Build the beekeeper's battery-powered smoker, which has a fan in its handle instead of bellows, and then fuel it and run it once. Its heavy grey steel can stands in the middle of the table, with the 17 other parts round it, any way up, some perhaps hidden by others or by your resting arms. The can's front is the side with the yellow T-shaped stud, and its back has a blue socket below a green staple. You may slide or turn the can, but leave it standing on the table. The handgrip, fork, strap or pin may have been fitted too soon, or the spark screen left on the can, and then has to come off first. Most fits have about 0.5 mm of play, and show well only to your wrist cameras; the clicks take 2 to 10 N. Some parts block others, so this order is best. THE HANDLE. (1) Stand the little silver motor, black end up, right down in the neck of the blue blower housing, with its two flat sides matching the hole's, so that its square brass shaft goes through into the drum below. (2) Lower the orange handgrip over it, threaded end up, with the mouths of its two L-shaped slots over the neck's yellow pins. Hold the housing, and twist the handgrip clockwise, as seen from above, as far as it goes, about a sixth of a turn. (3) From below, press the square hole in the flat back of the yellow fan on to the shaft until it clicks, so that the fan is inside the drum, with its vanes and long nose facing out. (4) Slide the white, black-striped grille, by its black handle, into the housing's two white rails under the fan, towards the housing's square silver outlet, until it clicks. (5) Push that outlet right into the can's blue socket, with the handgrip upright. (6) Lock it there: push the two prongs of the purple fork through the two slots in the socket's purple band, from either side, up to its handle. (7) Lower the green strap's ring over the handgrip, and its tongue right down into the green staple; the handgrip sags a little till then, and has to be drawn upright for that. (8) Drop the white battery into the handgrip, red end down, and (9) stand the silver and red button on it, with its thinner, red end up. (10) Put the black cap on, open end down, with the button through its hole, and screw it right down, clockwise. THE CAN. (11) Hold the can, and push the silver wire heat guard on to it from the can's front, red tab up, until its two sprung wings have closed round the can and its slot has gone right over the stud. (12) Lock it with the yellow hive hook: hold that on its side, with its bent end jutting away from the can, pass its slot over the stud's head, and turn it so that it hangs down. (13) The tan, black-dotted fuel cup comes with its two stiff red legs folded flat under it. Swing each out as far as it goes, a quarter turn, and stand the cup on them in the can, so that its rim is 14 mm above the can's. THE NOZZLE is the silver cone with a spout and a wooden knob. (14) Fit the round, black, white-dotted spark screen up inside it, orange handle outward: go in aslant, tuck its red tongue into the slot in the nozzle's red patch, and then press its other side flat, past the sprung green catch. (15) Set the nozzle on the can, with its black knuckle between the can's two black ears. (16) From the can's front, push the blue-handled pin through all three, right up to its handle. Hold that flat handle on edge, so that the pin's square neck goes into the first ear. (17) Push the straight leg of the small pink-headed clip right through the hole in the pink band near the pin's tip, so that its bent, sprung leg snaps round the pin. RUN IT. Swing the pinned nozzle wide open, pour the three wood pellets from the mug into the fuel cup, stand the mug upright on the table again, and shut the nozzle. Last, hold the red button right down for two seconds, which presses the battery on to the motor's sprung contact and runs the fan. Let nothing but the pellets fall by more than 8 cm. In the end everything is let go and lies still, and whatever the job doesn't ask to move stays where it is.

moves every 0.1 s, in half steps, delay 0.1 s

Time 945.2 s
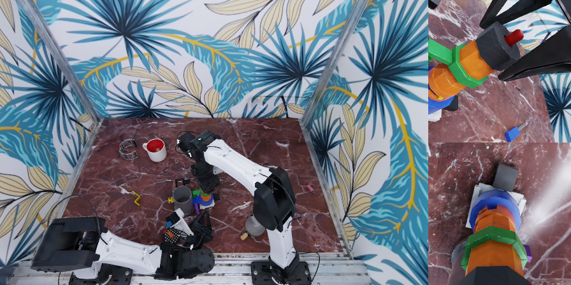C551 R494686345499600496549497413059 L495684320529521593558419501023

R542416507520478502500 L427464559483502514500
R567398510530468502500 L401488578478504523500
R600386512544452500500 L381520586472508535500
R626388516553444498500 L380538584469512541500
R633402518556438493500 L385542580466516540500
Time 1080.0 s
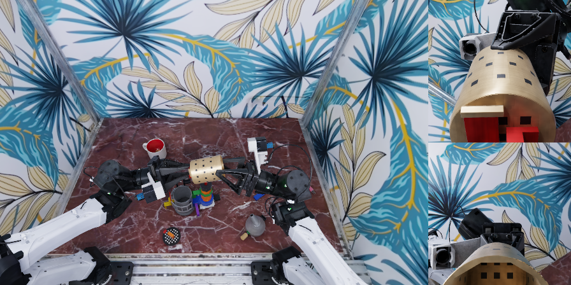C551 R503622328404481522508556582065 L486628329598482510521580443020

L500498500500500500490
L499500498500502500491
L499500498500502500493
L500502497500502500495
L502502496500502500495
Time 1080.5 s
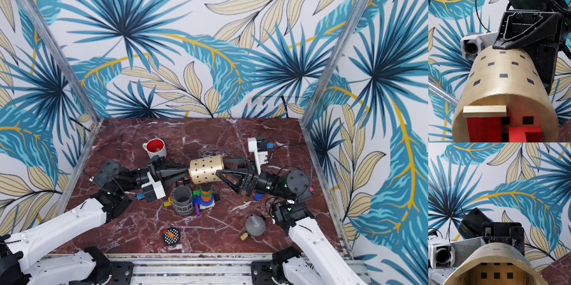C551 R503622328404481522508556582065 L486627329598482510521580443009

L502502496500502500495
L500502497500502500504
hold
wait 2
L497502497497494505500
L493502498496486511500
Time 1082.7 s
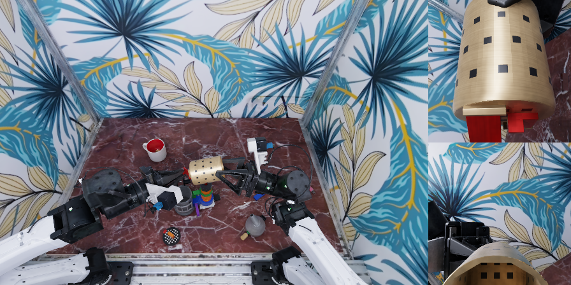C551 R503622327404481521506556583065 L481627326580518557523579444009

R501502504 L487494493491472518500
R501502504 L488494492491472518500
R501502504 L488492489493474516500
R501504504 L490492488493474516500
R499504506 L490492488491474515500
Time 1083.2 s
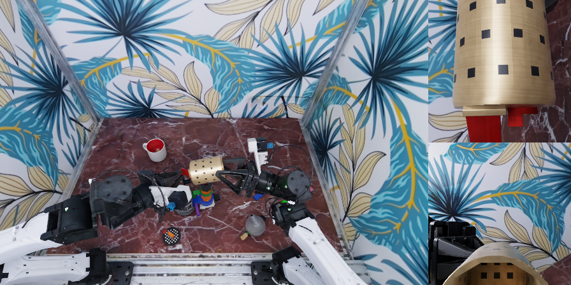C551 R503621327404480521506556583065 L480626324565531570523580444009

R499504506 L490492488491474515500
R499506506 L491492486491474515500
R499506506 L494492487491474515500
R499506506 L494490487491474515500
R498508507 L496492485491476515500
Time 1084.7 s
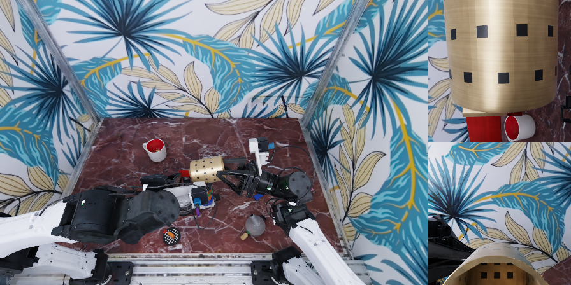C551 R503621327404480521506555583065 L479624321532547582523580445009

R498506507 L501496492
R498506507 L501496492
R498506507 L501496492
R499506506 L499496493
R499506506 L501496492
R498506507 L499496493
R498506507 L499496493
R498506507 L499496493
R499504506 L499496493
R498506507 L501496494
R498506507 L501496494
R499506508 L501496494
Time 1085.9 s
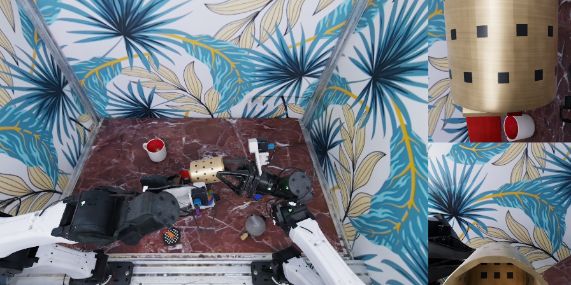C551 R503621326404480520506555583065 L479624321532547582523580445009

R499504508 L501496494
R499504508 L500496497
R499504508 L500496497
R501504507 L500496497
R501502504500508497490 L500496497
R501500502501512494490 L500496497
R501502504500516490490 L500496497
R501502504500518490490 L500496497
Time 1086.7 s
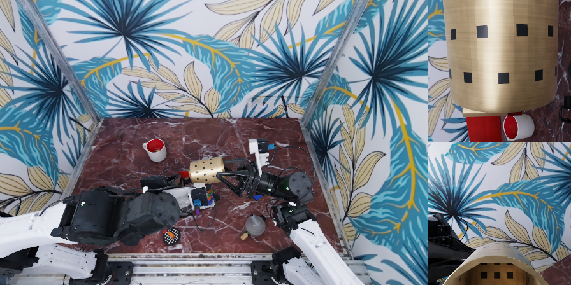C551 R503621326404481521508555583065 L479624321532547582523580445009

R499502506501520489490 L499496498
R499502506501520489490 L500496500
R501502507500520487490 L500496500
R502500506501520489490 L500496500
R503496503503520487490 L500496500
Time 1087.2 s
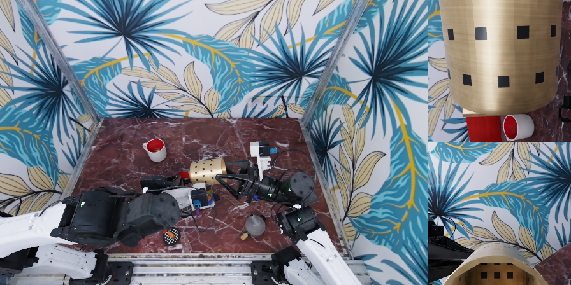C551 R504620324406486529518552584065 L479624320532547582523580445009

R503496500504520489490 L500496500
R503496500504520489490 L500496500
R504496502504520489490 L500496500
R504496502504522489490 L500496500
R504494502506522488490 L500496500
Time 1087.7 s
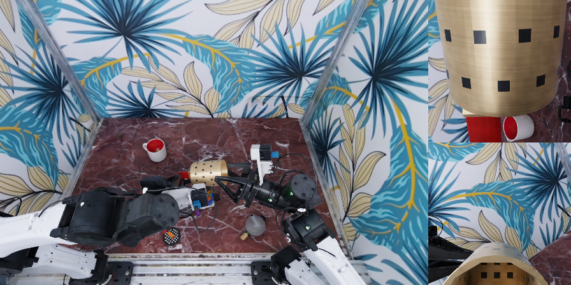C551 R504619322407490537527549583065 L479624320533547582523580445009

R505496503504522486490
R505496503504522486490 L501496502
R505496503506522488490
R507498502506522488490
R507498502506522488490
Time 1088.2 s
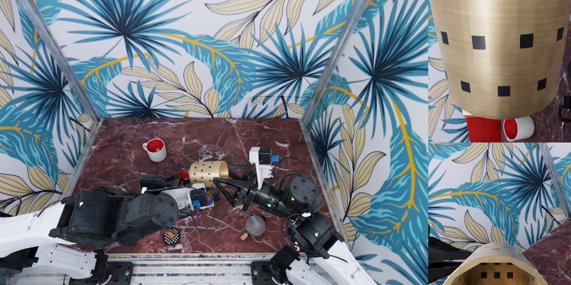C551 R503617321411494544537545581065 L479624320533547582523580445009

R508498504506524485490
R508500507506520488490 L503500503
R509502511505516491490 L503500503
R509504511505512493490 L503500503
R509504511505510493490 L504500502
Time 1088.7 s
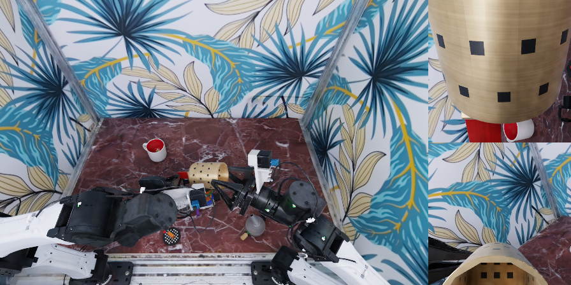C551 R503616319413497550544543579065 L479624320533547582523580444009

R507504512505510493490
R507506512502510493490
R507506512503510495490
R507506512503510495490
R507506512503510495490
R507506512503510495490
R507506512503510495490
R507506512502510493490
R507506512502510493490
R507506512503510495490
R506506513503508495490
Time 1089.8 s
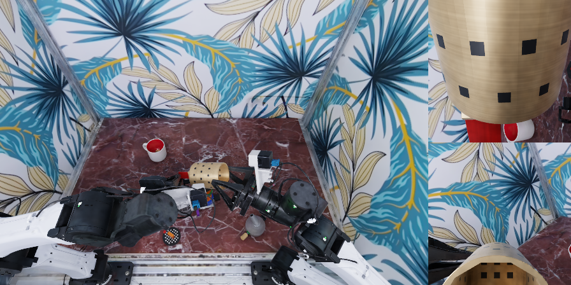C551 R503616319414497551545542579065 L479623320534547582523580444009

R506506513502508496490
R504506512502508496490
R504506512502508496490
R504506512502508496490
R504506512500508497490 L497498497
R504506512500508497490 L495496494
R504506512500508497490 L495496494
R504506512500508497490 L495496494
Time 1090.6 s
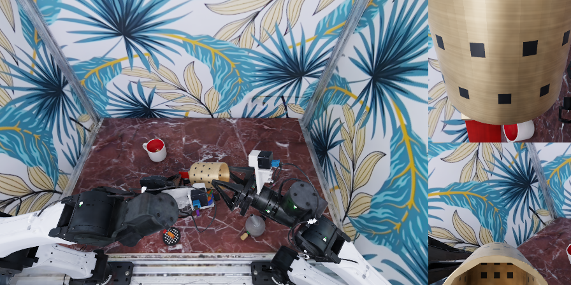C551 R503616319414497551546541579065 L479624320533547582523580445009

R504506512500508497490 L495496494
R504506512500508497490 L495496494
R504506512500506497490 L495496494
R506506513500506497490 L495496494
R504506512499506496490 L495496494
R504506512499506496490 L495496494
R504506512500506497490 L495496494
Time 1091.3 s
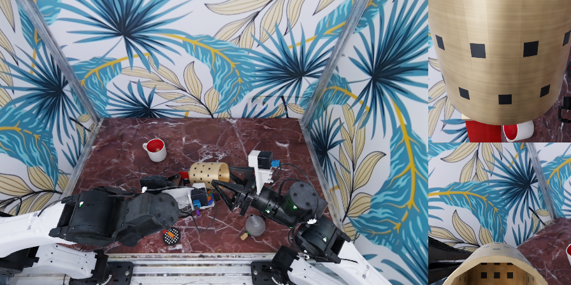C551 R503616319414497551546541579065 L479624320533547582523580444009

R506508513500508497490 L496496495
R506508513500508497490 L495498497
R506508513500508497490 L496496498
R504508515500508497490 L496496498
R504508515500508497490 L496496498
R506508513499508498490 L496498498
R506508513497508497490 L496498498
R505508516499508496490 L496496498
R505508516499508498490 L496498498
R506508513499508498490 L496496498
R504508515497508497490 L496496498
R504508515497508497490 L496498498
R505508516497508497490 L496496498
R505508516499508498490 L496496498
R506508513499508498490 L496498498
R506508513499508498490 L496498498
R507508515499508498490 L500500500500500500514
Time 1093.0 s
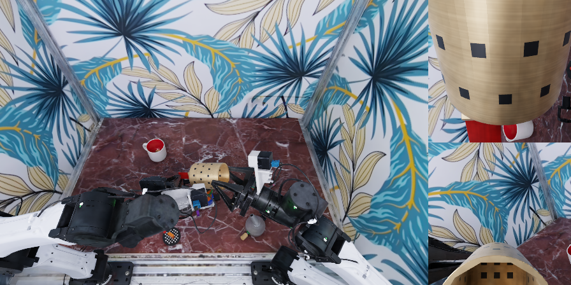C551 R503616318414497551545540580065 L479624320533547582524580445009

R505508516497508497490 L501502502500500500514
R503506510497506500490 L501504502498500501510
R491488489498492507490 L498510507
R487474477501484514490 L498512507501500507500
R484468474501482517490 L498516507500500510500
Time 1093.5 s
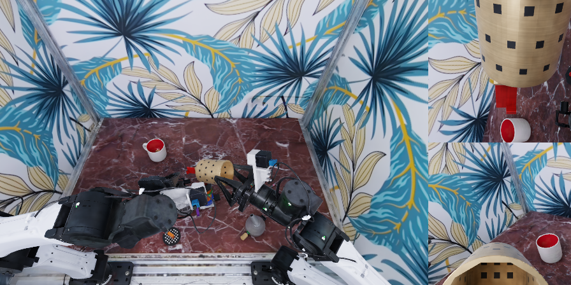C551 R506621324421505561559536573065 L479622319535546582527578444021

R483464473501480520490 L498518507500500510500
R482464471501480520490 L498516507500500510500
R482464471501478520490 L498518507500500510500
R482464471501478520490 L498518507500500510500
R482464471501478520490 L498518507500500510500
R480464470501478520490 L498518507500500510500
R480464470501478520490 L498518507500500510500
R480464470499478521490 L499516506500500510500
R480464470499478521490 L500516503500502510500
R480464470499478521490 L500516503500502510500
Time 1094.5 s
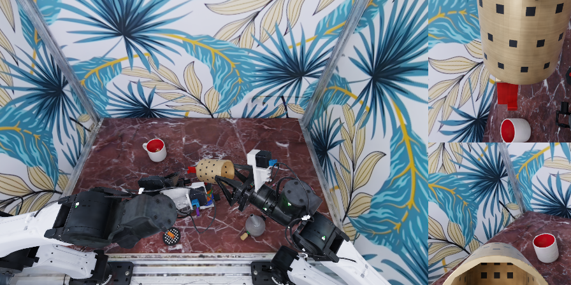C551 R507621324422506562560535572065 L479622319535546582527578444021

R480464470499478521490 L500516503500502510500
R480464470499478521490 L500516503501500507500
R482464471501480520490 L500516503501500507500
R486466473501480517490 L500516503501500507500
R488472476503484513490 L500512503501500507500
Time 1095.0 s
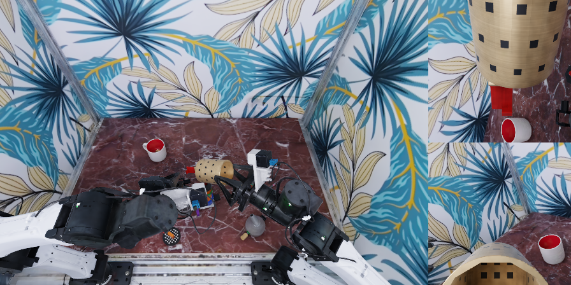C551 R506620324420504560557538573065 L479622319534547582526579444021

R491476479503486510490 L500512503499500506500
R492478481503488510490 L500512503
R492478483502488509490 L500512503
R493478482502488509490 L500512503499500506500
R493478482502488509490 L500512503
R491478482502488509490 L497508497499500506500
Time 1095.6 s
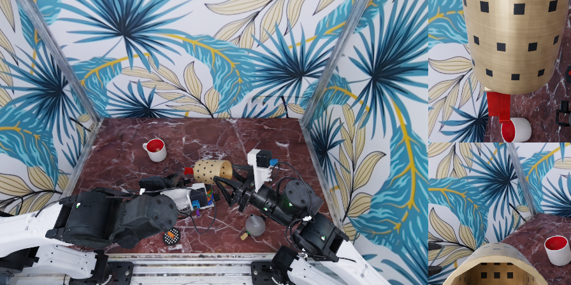C551 R505620323419503559555539574065 L479622319534547582526579444021

R492478483503488507490 L492504491499500506500
R497482490496492511490 L491500486496500501500
R502486499489494514490 L489492486491500495500
R514494517472498523490 L500494503476500480500
R524504532456502528490 L512502521463502471500
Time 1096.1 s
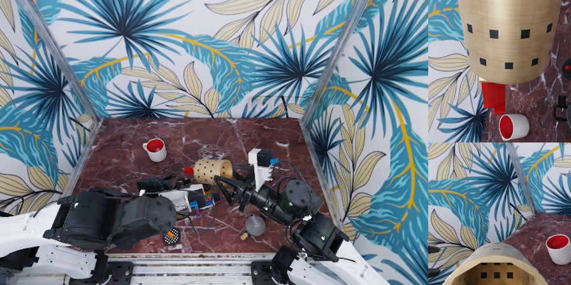C551 R506620324420503560555543572065 L478623318534549580526577442021

R528514544440504533490 L526518548448504458500
R525524547426502539490 L542520564438506445500
R525526547419502543490 L556520566433512436500
R525520544417502547490 L569524560432518432500
R526508541419502550490 L582530557429522431500
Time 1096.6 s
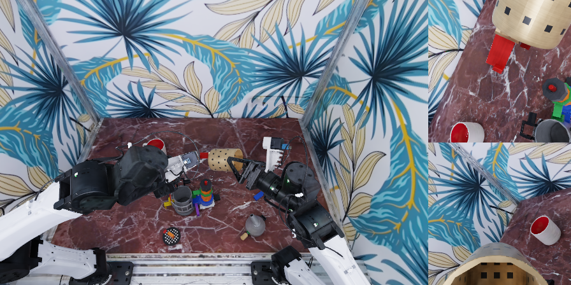C551 R515627338429514569555571543065 L478626331542562567544551426021

R524506540422502550490 L590536561426524431500
R523508538421504549490 L592534562427524428500
R521512539419504550490 L589526562427522425500
R521512539419504550490 L583518561428522424500
R521510539419506550490 L580510564427520423500
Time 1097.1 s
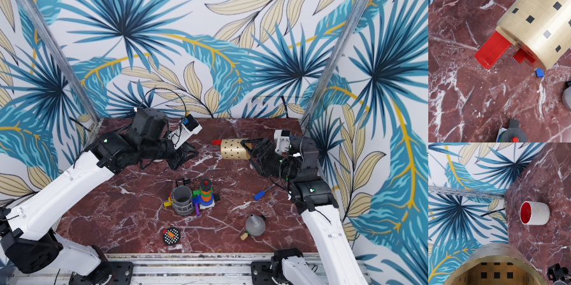C551 R526636355435534568534593485065 L489637351570562535552488415021

R521514539419506550490 L575510568428520424500
R521516539418506551490 L573508567428518424500
R520518538418508551490 L566504565431518427500
R519516536418508551490 L560500565433516430500
R514514530421508549490 L552492561443514436500
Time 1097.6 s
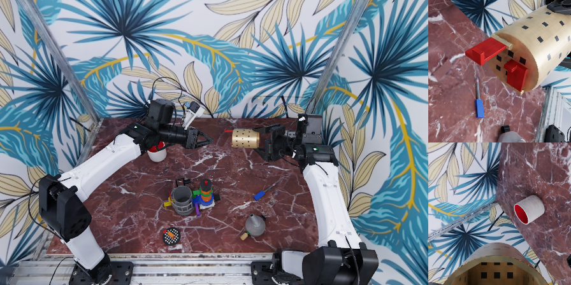C551 R536642370435550557506579439065 L501645368592537509533433434021

R512510524425508548490 L544490557449514441500
R506508513433506544490 L533486548457512447500
R501504507438506545490 L527486543462512453500
R496500501446504541490 L521486535469510461500
R493496498452502539490 L516488533474508467500
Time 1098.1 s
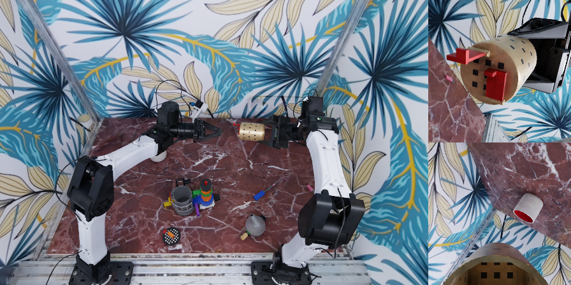C551 R543649381432558544486549414065 L509648380600508499507408461021

R491490495459502536490 L513488528479506471500
R490488490464500535490 L510484528483506473500
R485484484471500531490 L509478527488504476500
R483482483475498530490 L507478525491504479500
R480480478481496528490 L509478518495504484500
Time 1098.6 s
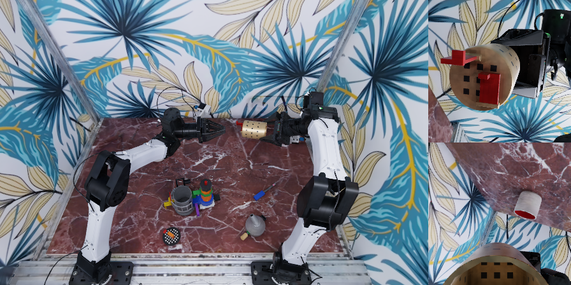C551 R546651384429560537479532408065 L512650385600493497493403478021

R479476481487496526490 L513484516497502487500
R479478481489496524490 L517488512500502490500
R478476482490496523490 L521492506502502493500
R478476482490496523490 L519494505
R478476482490496523490 L517496505
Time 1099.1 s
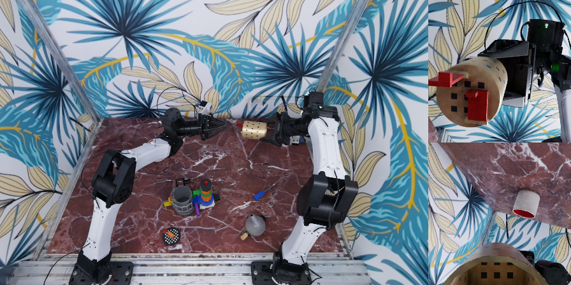C551 R546651384429561536478529407065 L514648388599487496487403482021

R478476482492494525490 L515498503
R478476482492494525490 L515502503
R478476482492494525490 L513504503
R481476482490494523490 L513506503
R481478482492494522490 L511504504
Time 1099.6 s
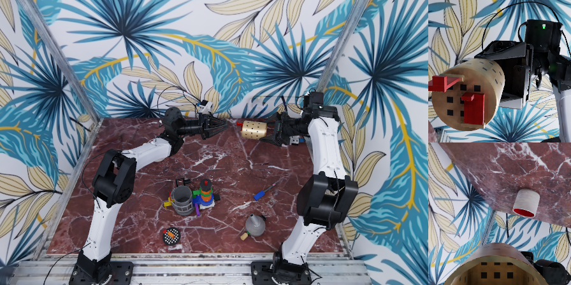C551 R545651384429560536477528407065 L514647388599487496486403481021

R479478484492494522490 L511504504
R481478482492494522490 L513504503
R481478482492494522490 L513504503
R479478484493494523490 L513504503
R480478485493494523490 L513504503
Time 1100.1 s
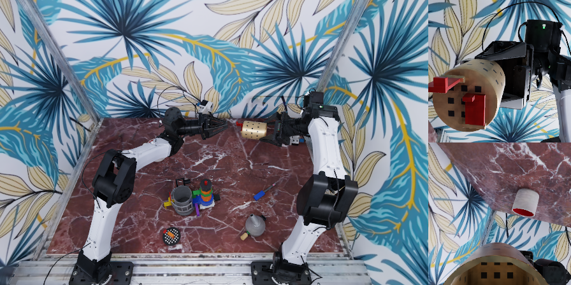C551 R545651384429560535477527407065 L514647388599487496486403481021

R480478485493496523490 L513504503
R480478485493496523490 L510504502
R480478485493494523490 L505502503
R480480485493494523490
R479480484492494522490 L500496503
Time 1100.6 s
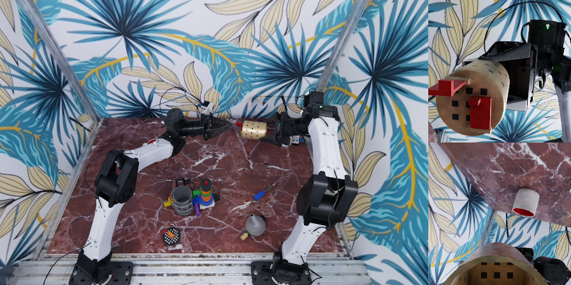C551 R545651384428560535477528407065 L516648388599486496486403481021

R479480484492494522490 L498496501
R482480484492496522490
R481480482492496522490
R479480484492494522490
R481480482492494522490
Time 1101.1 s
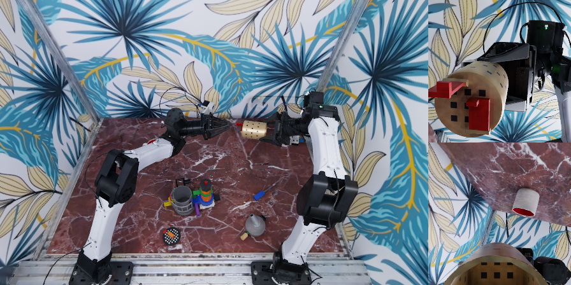C551 R545651384428560535477528407065 L516648388599486496486403481021

R482480484492496522490
R482480484492496522490
R480480485492496522490
R480480485492494522490
R479480484492494522490
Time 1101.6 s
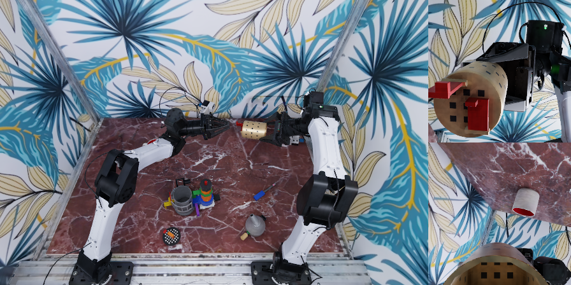C551 R545651384428560535477528407065 L516647388599486496485403480021

R479480484492494522490
R481478482492496522490
R481478482492496522490
R482478484492496522490
R481478482494494521490
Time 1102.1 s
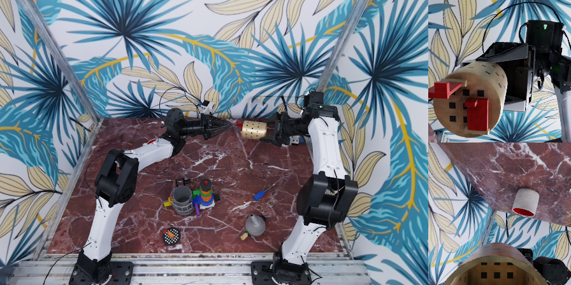C551 R545651384428560535477527407065 L516647388599486496485403480021

R479478484495494522490
R482478484492496522490
R482478484492494522490
R479478484492494522490
R480478485492496522490
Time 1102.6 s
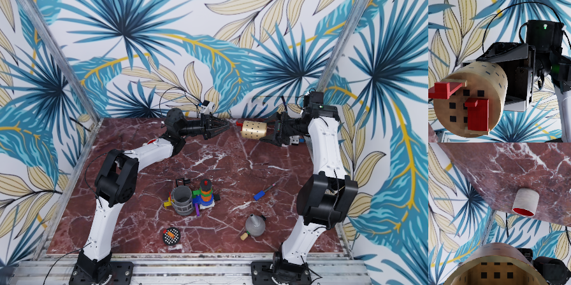C551 R545651384428560535477527407065 L516647388599486496485403480021

R480480485495496522490
R482480484495494522490
R481480482494494521490
R479480481492494522490
R479480481492494522490
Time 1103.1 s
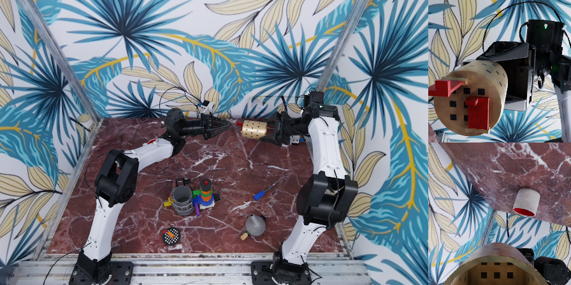C551 R546651384428560536477528407065 L516647388599486496485403480021

R479480481492494522490
R479480481492494522490
R479480481492494522490
R482480484494496521490
R484482490497496518490
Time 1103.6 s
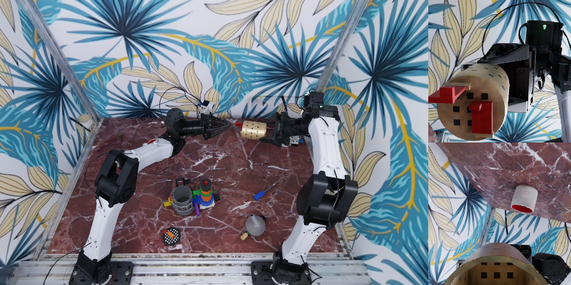C551 R545651383427559534477526406065 L516647388599486496485403480021

R488484494499496514490
R489486496499498511490
R490488498499498511490
R490490498500498510490
R490490498500498510490
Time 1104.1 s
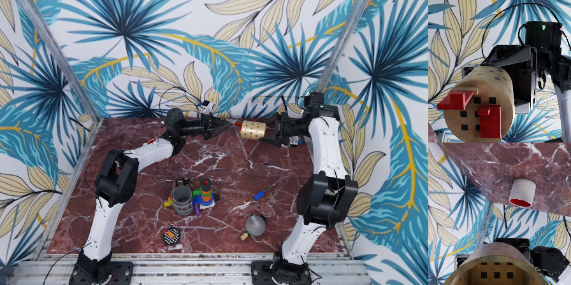C551 R544650382425557533477524406065 L516647388599486496485403480021

R492490496499498508490
R492490496500498510490
R492490496499498508490
R492490496499498508490
R490490498499498508490
R490490498499498508490
R490490498499498508490
R490490498499498508490 L506504501499500498500
R490490498500498510490 L510508500499500496500
R493490498499498508490 L512510498
R493492498499498506490 L515510496498502494500
R496494498 L518506493497502493500
R496496498 L519504492497502493500
R497498500 L514500491498502494500
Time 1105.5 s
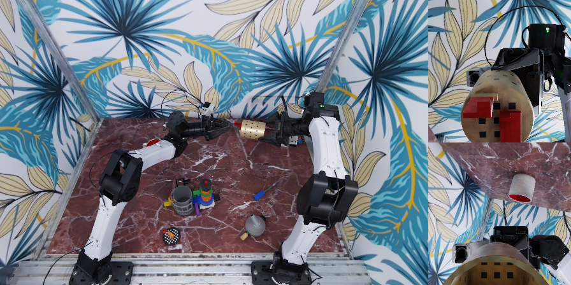C551 R543649382423556532477523406065 L517650389599483497483404480021

R497498500 L509494492
R497498500 L505490493
R497498500 L505492493
R497496500 L505496493
L505496493
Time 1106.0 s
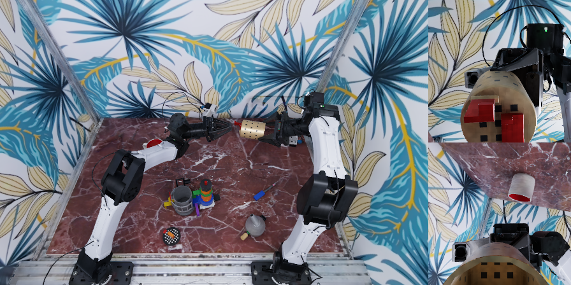C551 R543649382423555532477523405065 L518650389598482497481404479021

L505498493
L505498493
L505498493
L505498493
L505498493
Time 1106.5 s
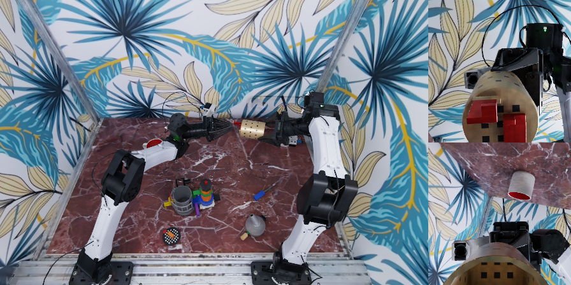C551 R543648382423555532477523405065 L518650389598481497481404479021

L505498493
L503498495
hold
hold
hold
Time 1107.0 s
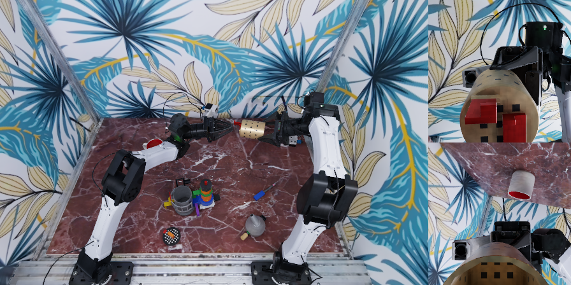C551 R543648382422554532477522405065 L519650388598481496481404481021

hold
L499490498499500506500
L499480496499498508500
L499480496499498508500
L497470493
L497464490
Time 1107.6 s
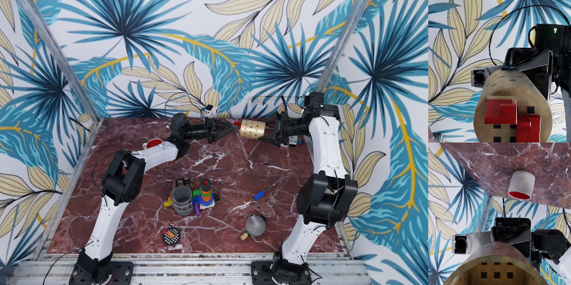C551 R543648382422554532477522405065 L519653389599485497485402484021

L496462488507500499500
L497464490507500499500
L495464491507500499500
L494464489507500499500
L494462489507500499500
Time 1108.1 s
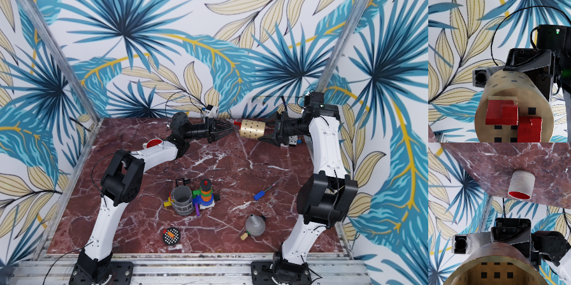C551 R543648382422554532477522405065 L520653389599486498486402485021

L494462489507500499500
L494462489509500498500
L494462489507500497500
L494462489507500497500
L494462489507500497500
L500500500500500500500
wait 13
L499496498
L497492497
L496490495503500500500
L496486495
L493484495504502499500
L492480493
L491478492
L491474492506502498500
L490470490507502499500
